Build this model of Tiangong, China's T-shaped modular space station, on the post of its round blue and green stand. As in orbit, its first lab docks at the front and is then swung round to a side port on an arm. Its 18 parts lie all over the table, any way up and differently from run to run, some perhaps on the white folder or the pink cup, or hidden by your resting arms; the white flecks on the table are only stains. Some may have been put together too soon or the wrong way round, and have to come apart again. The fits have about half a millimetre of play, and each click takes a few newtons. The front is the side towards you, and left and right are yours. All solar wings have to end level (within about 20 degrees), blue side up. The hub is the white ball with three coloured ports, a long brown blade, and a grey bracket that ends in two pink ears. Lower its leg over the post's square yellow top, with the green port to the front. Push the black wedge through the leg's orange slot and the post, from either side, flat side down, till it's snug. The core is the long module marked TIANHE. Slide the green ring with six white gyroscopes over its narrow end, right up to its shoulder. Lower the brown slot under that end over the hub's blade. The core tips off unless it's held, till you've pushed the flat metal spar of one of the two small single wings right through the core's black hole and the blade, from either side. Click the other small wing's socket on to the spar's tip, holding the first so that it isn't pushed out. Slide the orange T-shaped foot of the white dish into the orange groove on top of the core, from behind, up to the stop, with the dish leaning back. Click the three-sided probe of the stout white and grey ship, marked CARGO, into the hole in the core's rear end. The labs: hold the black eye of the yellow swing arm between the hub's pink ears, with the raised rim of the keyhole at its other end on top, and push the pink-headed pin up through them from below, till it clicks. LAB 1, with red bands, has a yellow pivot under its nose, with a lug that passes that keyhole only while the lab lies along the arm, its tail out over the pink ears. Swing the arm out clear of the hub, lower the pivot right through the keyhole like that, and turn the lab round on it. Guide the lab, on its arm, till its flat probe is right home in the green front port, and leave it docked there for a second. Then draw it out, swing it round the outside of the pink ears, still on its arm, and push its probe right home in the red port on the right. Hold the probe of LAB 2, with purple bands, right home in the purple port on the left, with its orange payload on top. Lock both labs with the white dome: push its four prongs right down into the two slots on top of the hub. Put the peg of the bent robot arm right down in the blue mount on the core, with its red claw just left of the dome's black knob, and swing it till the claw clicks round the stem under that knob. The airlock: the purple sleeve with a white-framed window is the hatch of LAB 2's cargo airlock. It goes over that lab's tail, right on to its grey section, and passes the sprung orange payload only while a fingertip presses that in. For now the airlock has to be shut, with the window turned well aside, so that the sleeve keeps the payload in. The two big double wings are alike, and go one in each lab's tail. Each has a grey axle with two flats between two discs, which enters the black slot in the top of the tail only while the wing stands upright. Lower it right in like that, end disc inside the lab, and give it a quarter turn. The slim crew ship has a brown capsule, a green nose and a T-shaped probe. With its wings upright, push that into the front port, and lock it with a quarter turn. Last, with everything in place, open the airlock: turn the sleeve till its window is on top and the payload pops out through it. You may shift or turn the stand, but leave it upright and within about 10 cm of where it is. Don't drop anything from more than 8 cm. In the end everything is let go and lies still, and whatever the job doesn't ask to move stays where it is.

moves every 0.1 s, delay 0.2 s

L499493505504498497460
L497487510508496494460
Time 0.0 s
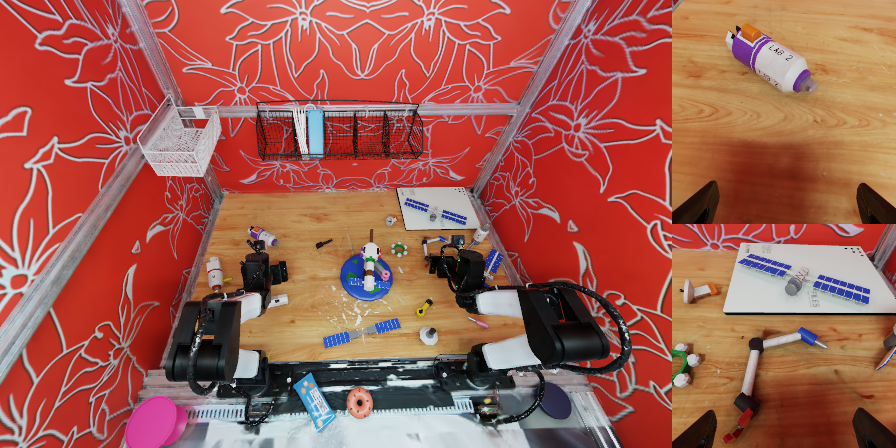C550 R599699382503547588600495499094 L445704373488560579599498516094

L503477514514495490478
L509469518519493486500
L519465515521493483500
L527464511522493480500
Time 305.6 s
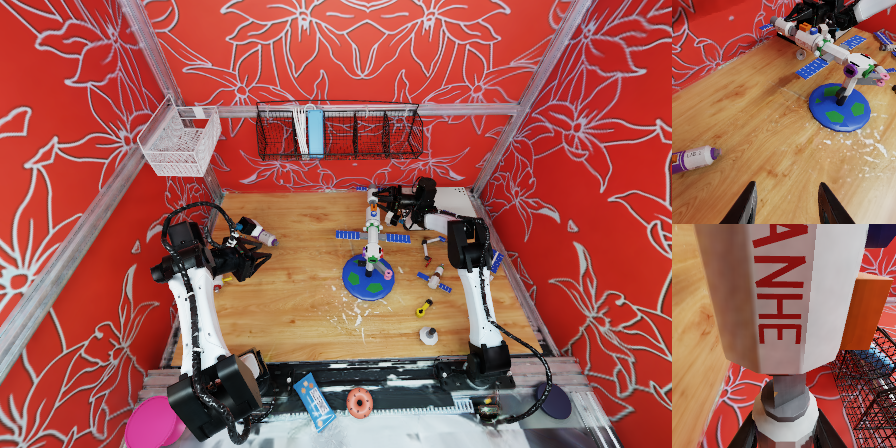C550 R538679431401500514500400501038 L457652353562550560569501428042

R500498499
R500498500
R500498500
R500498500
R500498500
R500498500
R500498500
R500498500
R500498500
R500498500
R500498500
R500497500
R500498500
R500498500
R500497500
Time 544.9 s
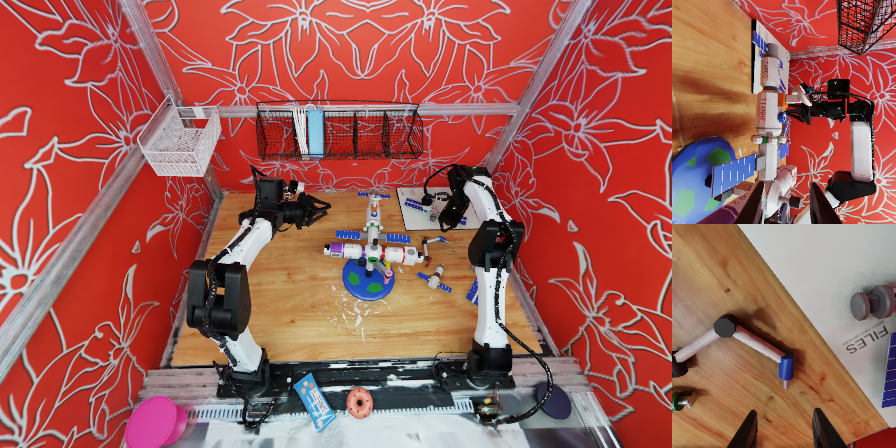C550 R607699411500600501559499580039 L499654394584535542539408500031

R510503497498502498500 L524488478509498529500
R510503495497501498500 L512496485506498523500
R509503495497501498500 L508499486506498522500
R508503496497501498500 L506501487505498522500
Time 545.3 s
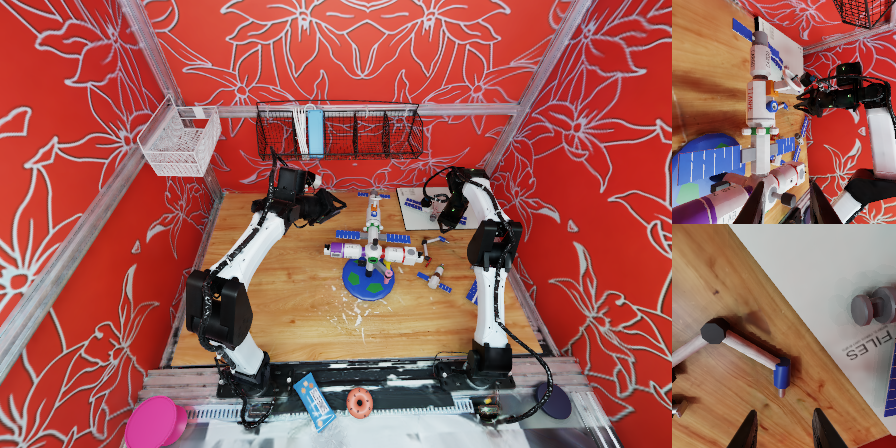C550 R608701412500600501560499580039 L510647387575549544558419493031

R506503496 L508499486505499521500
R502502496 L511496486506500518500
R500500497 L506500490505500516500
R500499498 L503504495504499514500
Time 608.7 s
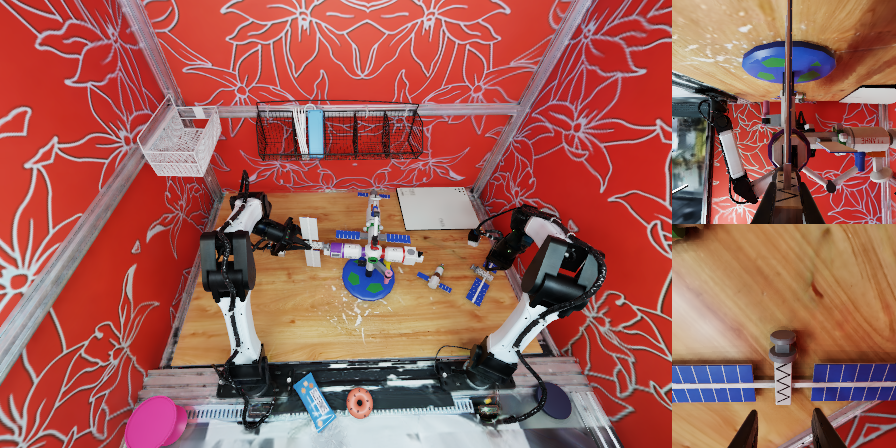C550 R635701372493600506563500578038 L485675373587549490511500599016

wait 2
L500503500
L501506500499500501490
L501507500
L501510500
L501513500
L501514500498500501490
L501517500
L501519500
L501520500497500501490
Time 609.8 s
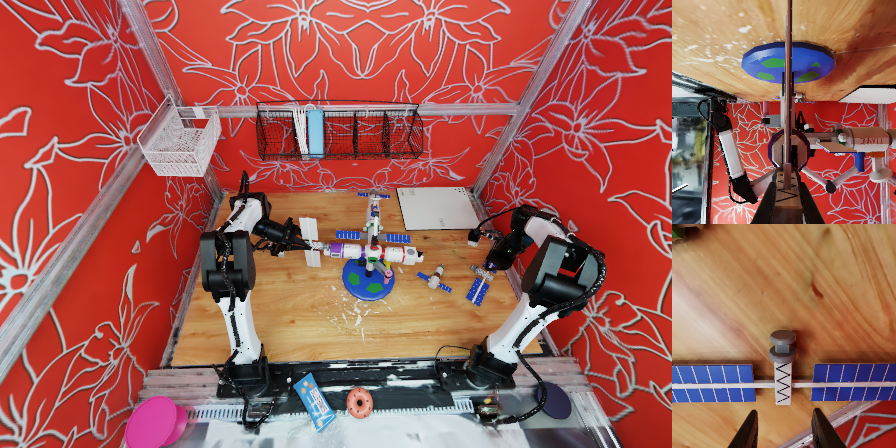C550 R635701372493600506563500578038 L485676373587548491511500599016

L502519500
L502519500
L502518500
L502518500498501502490
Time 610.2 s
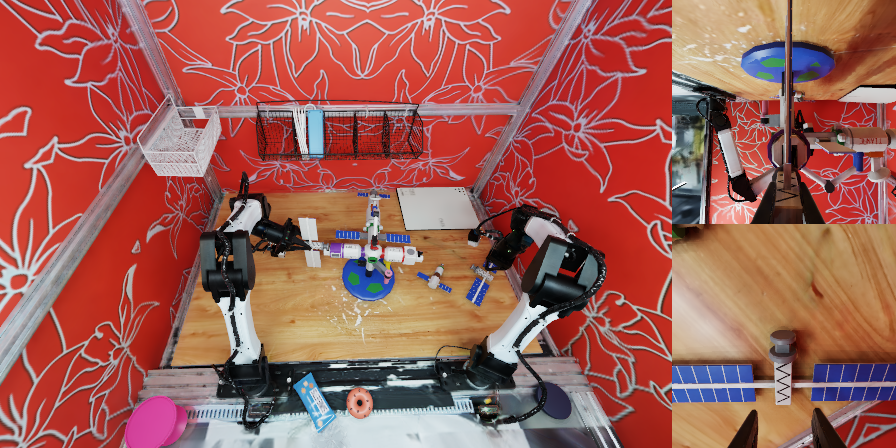C550 R635701372493600506563500578038 L485676374588547491510500599016

L502518500498501502490
L502518500498501502490
L502518500498501502490
L502518500498501502490
L502516499497501502490
L501507497
L500500500500500500490
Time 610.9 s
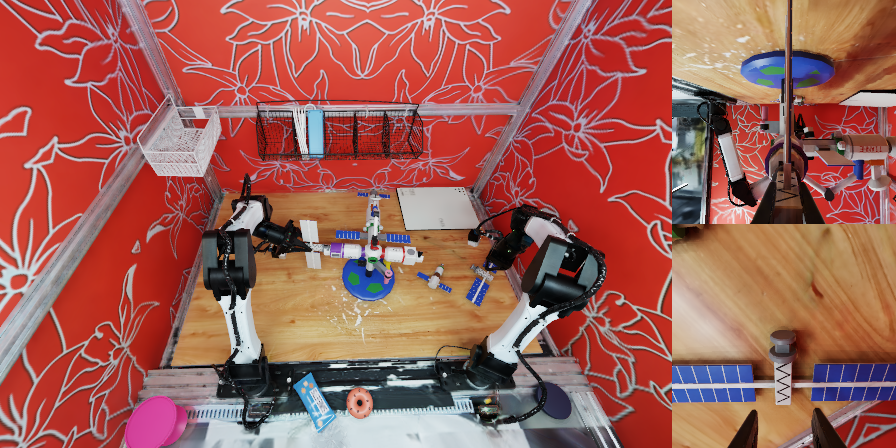C550 R635701372493600506563500578038 L485680374587548490511501599016

L500500500
hold
hold
L500499499
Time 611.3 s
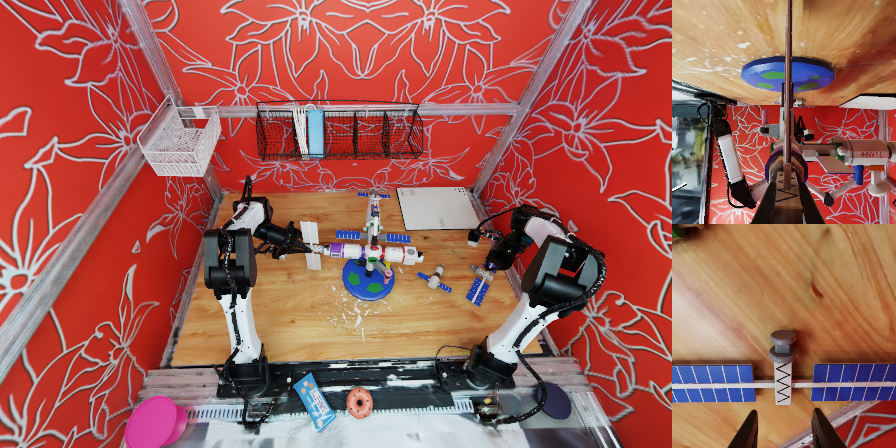C550 R635701372493600506563500578038 L485681374587548490511501599016

L500499498499499499490
L500499499501499499490
L498499499503499499490
L499498500505499499490
L499497500507499499490
L499497501509500500490
L499496501510500501490
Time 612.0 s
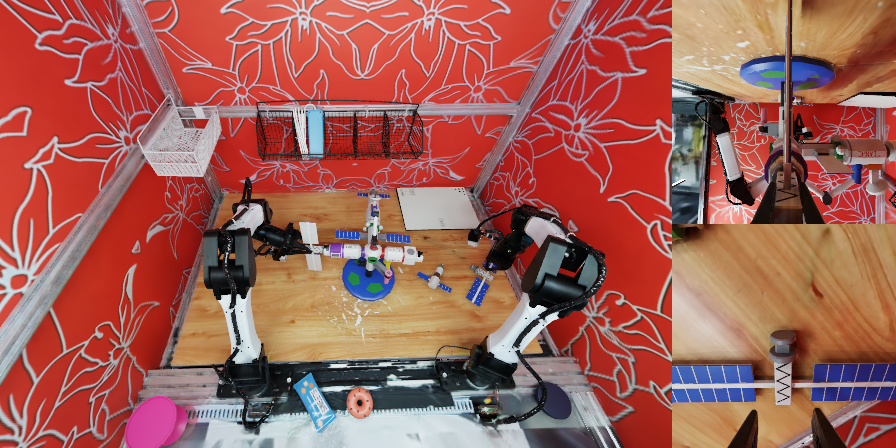C550 R635701372493600506563500578038 L485682374588546491510501600016

L499496501510500501490
L499496502511500501490
L499496502511500501490
L499496502511500501490
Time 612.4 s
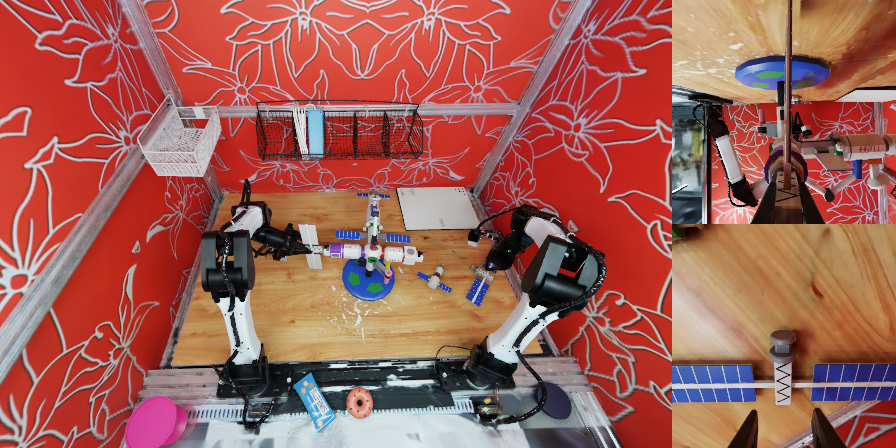C550 R635701372493600506563500578038 L485682374589546494509495599016

L499496502511500501490
L499496502512500501490
L499497503512500500490
L499496503513500500490
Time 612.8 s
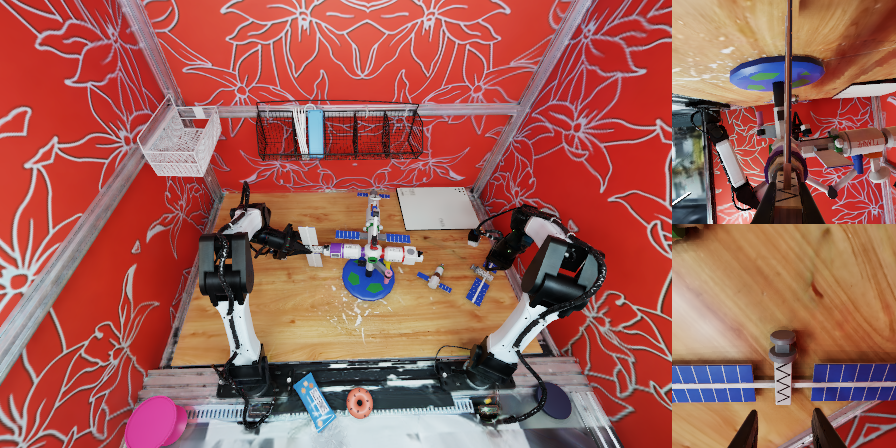C550 R635701372493600506563500578038 L485682374589546498509488599016

L499496503513500500490
L499496503514500501490
L499496503515500501490
L499496503516500501490
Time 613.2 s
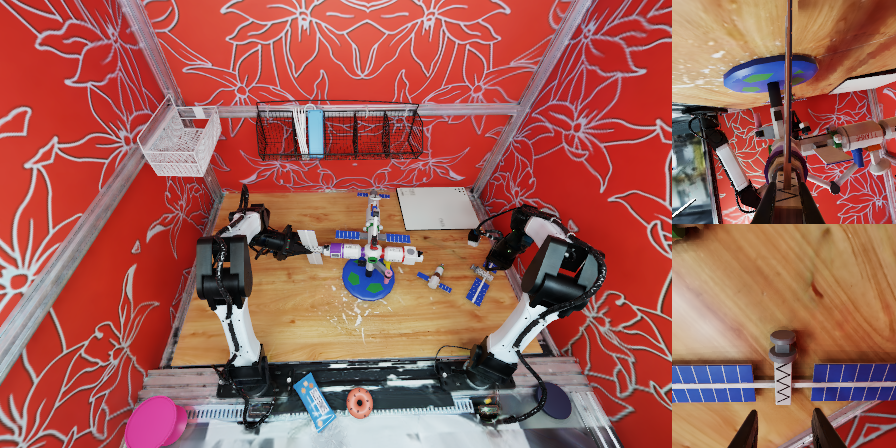C550 R635701372493600506563500578038 L485682374589545502508480598016

L499496503517500500490
L499496503518500500490
L499495503520500500490
L499495504522500500490
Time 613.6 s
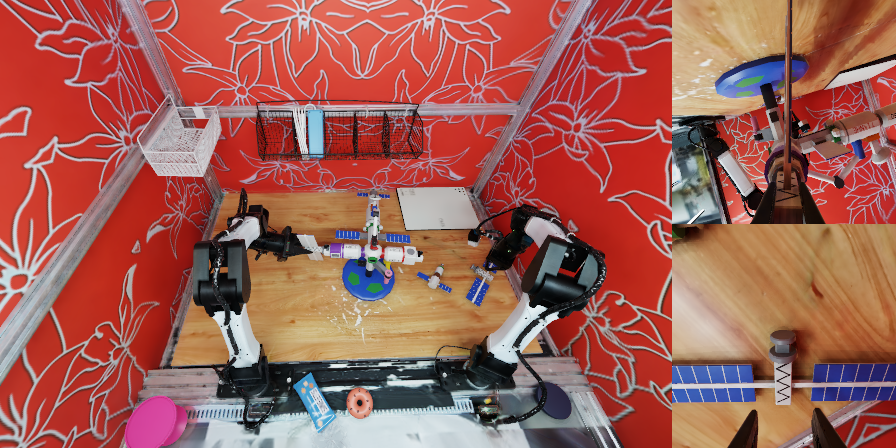C550 R635701372493600506563500578038 L485682374590543508507469595015

L499495504524500500490
L499495504525499500490
L499494504526499499490
L499494504527499499490
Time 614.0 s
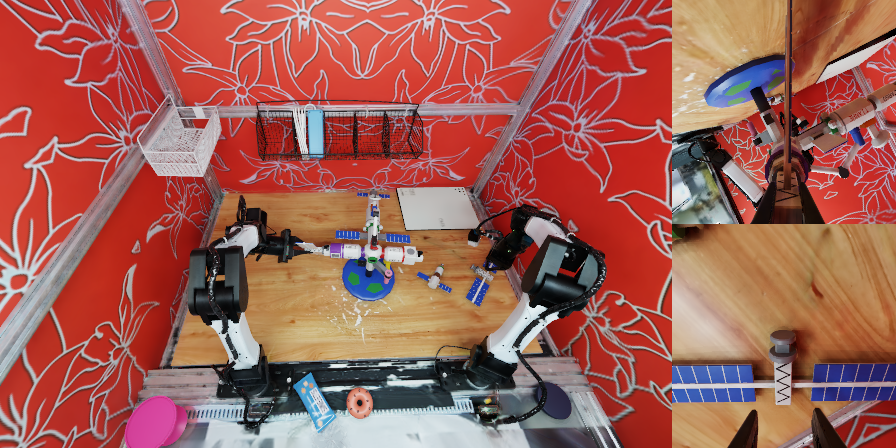C550 R635701372493600506563500578038 L485682374590540516506452588015

L499494505528500499490
L499494504529500499490
L499494504529499499490
L499493503530499499490
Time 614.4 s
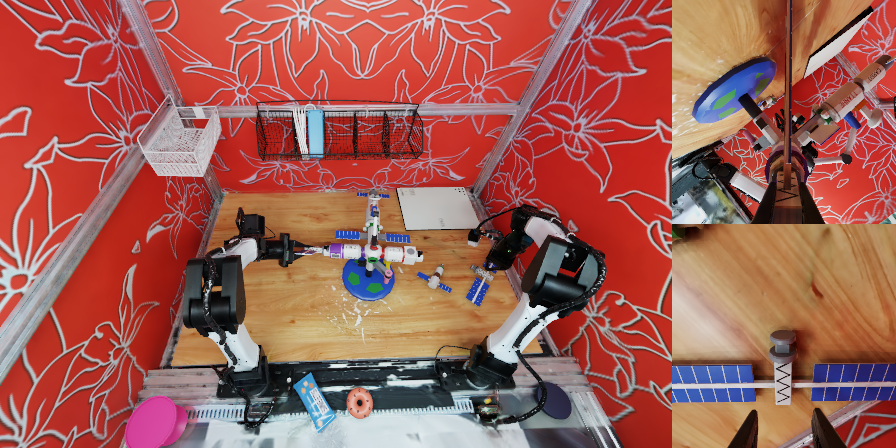C550 R635701372493600506563500578038 L485682375591533525504434575015

L499493503530499499490
L499493503530499499490
L499493503530499499490
L499493503530499499490
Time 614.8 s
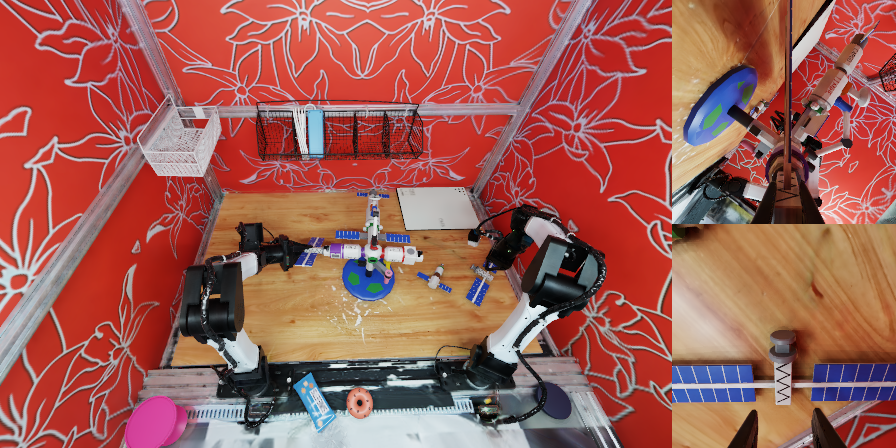C550 R635701372493600506563500578038 L485681375591524533502417556015

L499493503530499498490
L499493503530499498490
L499493502529499498490
L499493501527499499490
